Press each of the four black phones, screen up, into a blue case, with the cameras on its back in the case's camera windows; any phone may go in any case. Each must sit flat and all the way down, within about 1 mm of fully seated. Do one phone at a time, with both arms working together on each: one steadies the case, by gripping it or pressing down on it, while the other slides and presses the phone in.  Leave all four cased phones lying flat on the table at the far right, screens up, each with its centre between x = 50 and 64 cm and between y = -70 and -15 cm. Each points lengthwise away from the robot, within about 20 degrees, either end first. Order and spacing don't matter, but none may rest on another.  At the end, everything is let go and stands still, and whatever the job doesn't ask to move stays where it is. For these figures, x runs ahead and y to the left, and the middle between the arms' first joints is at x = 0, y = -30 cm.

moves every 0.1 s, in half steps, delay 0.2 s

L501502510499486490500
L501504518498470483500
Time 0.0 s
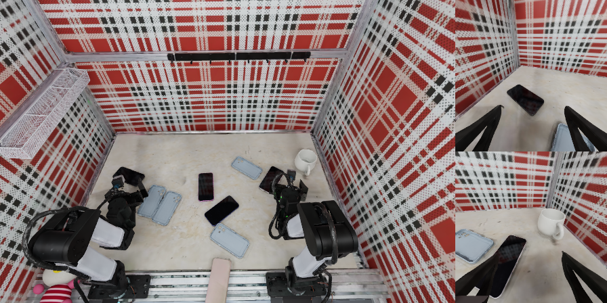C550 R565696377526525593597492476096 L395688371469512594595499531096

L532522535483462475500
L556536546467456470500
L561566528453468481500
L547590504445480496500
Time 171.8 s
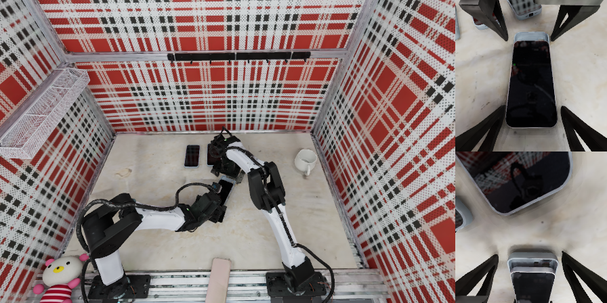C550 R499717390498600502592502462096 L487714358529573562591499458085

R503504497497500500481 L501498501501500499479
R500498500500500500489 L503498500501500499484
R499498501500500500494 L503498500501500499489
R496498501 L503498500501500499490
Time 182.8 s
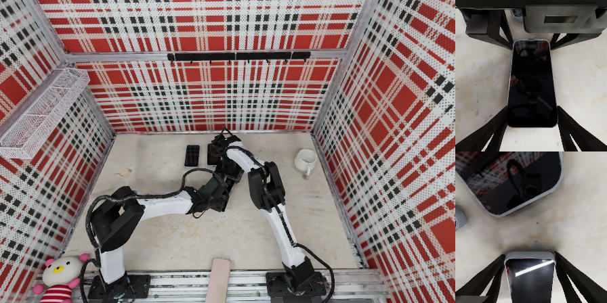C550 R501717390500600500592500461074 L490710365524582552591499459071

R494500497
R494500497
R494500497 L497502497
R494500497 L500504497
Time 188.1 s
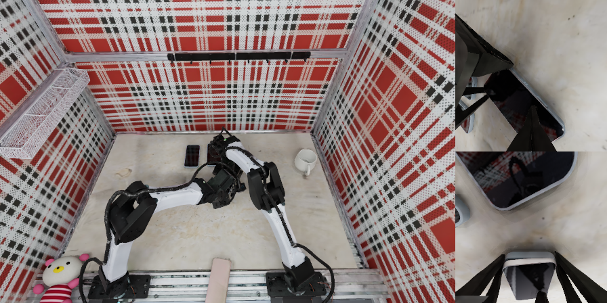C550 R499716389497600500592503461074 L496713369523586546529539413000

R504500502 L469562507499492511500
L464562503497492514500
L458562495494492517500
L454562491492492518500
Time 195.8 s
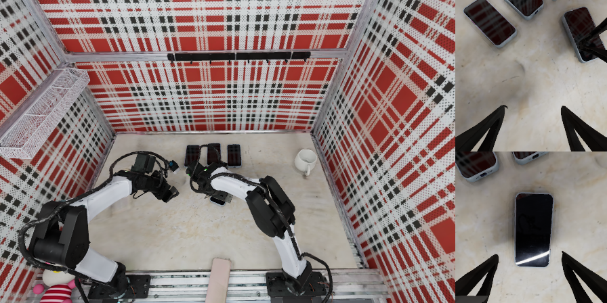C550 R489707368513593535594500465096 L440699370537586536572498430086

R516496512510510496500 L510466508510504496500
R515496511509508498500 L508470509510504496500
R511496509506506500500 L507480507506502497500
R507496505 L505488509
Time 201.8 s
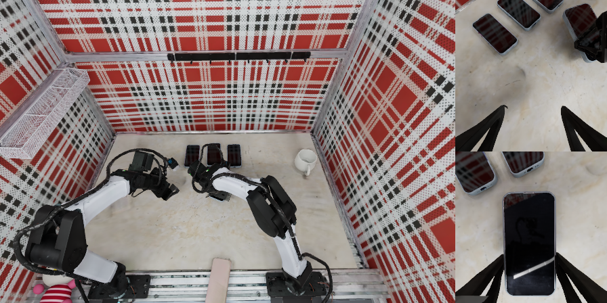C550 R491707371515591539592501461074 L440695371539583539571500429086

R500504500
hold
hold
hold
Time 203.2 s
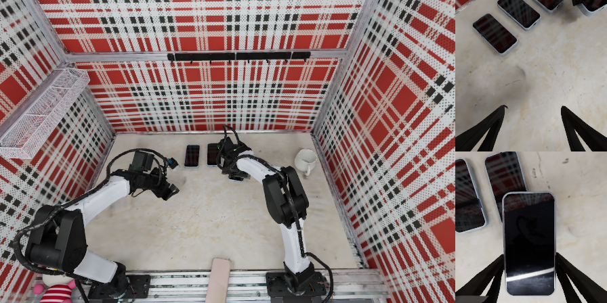C550 R516702398508591541598500483074 L440695371539583539571500429086

R577470617506456503490
R580486608504464502490
R565498592506476500490
R549500580510486502490
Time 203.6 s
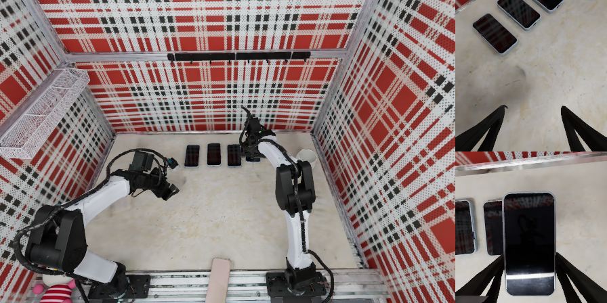C550 R534698418500590544600501498074 L440695371539583539571500429086

R510514550511492503490
R480526532513494505490
R465526521513494505490
R467528520511494506490
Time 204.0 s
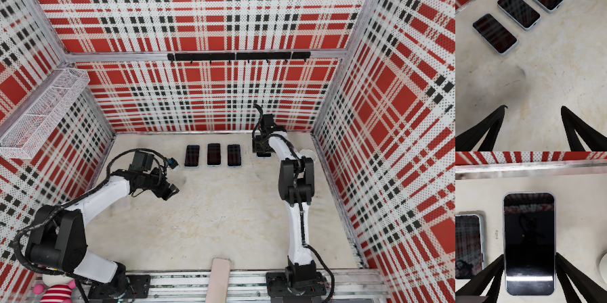C550 R543705425501590543600499499074 L440695371539583539571500429086

R472522514507496505490
R478516509504496504490
R481504506504496504490
R480494505504496504490
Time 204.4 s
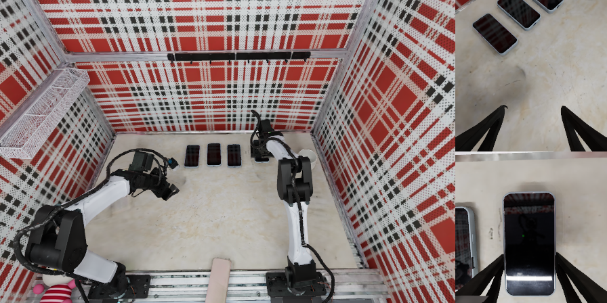C550 R542713424501592540600499501074 L440695371539583539571500429086

R481488509507496505490
R480484510507496505490
R479482519511496506490
R478478526515496505490
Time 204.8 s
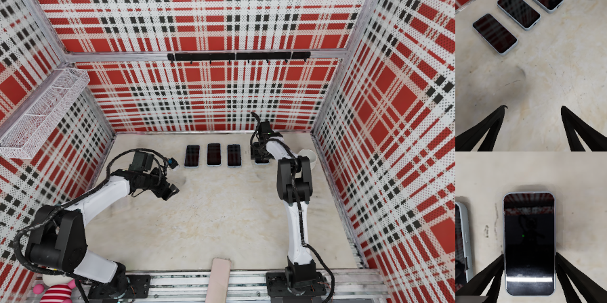C550 R542714423501592539600499501074 L440695371539583539571500429086

R477488529517496506490
R477500529517496506490
R479504519510496505490
R480504508504496504490
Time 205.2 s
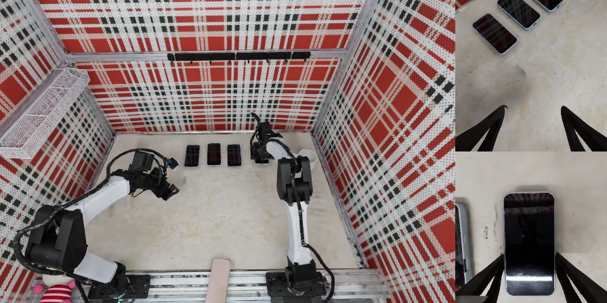C550 R542715424501591541600499501074 L440695371539583539571500429086

R480494508504496504524
R481484509504496504524
R480486508504496504516
R480486508504496504500
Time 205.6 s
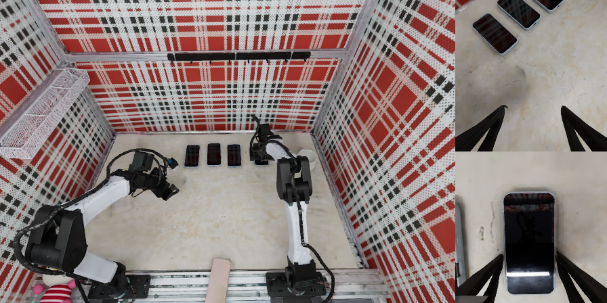C550 R542717424501591541600499501095 L440695371539583539571500429086

R480486508504496504500
R480486508504498504500
R481486509504498504500
R481486509504496504500
R485486508504498504500
R491490505
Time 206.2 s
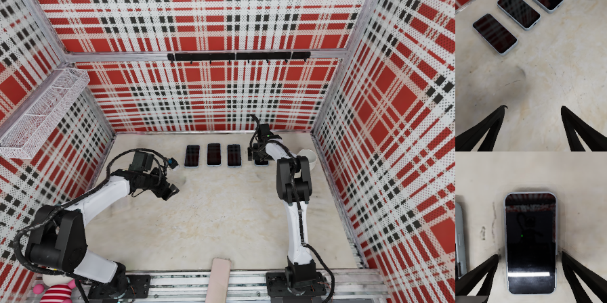C550 R541716424500591541600500502096 L440695371539583539571500429086

R497494503
R500494503
R500496503
R500496503
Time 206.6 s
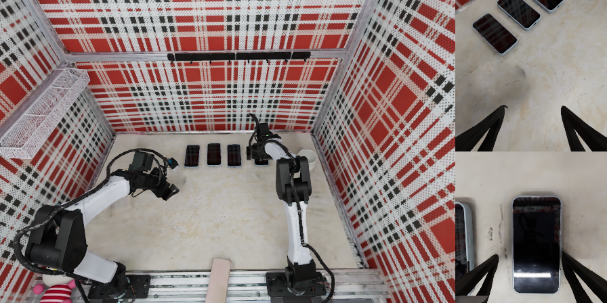C550 R540715424499591542600501502096 L440695371539583539571500429086

hold
hold
hold
hold
hold
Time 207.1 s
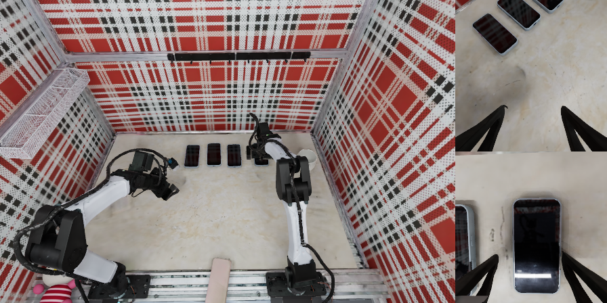C550 R540715425498591542600501502096 L440695371539583539571500429086

R508476503501498499500
R518450508503498500500
R511430503
R503418494501500499500
R505432461496500498500
R505440431493500498500
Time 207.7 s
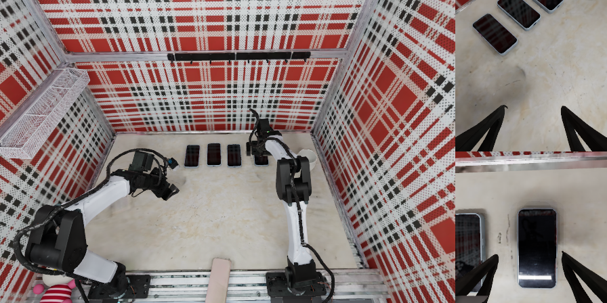C550 R539708427498589545600502502096 L440695371539583539571500429086

R506438405
R503438394499502499500
R500450408500500497500
R500462429
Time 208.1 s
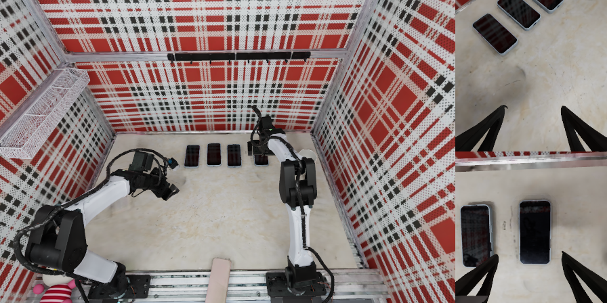C550 R540699414498591541600502502096 L440695371539583539571500429086

R505478463
R508492479
R509496492
R507496493
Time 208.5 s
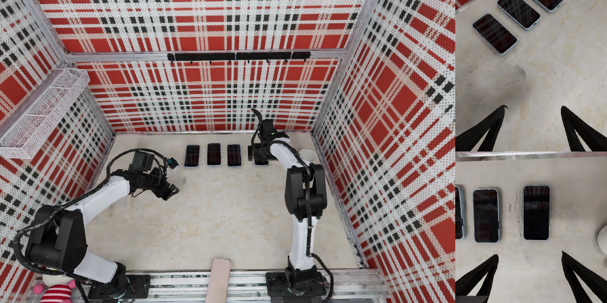C550 R539696408497591542600502503096 L440695371539583539571500429086

R507496493
R507494493
R504490496
R503490500
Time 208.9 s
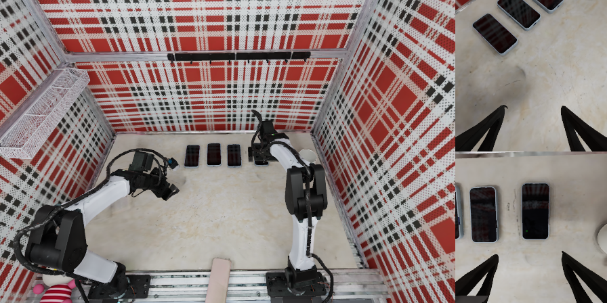C550 R540696407499591542600500502096 L440695371539583539571500429086

R500494500
hold
R501504499
R500504500
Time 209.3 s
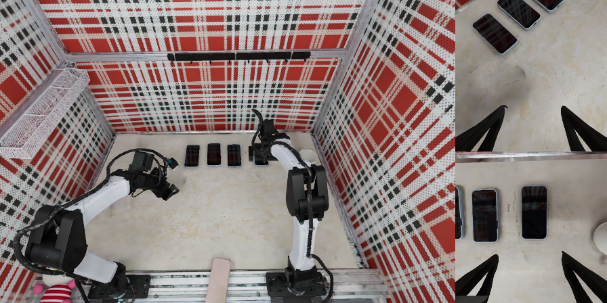C550 R540695407499590543600500502096 L440695371539583539571500429086

R499504499
R499504499
R500504500
R500504500
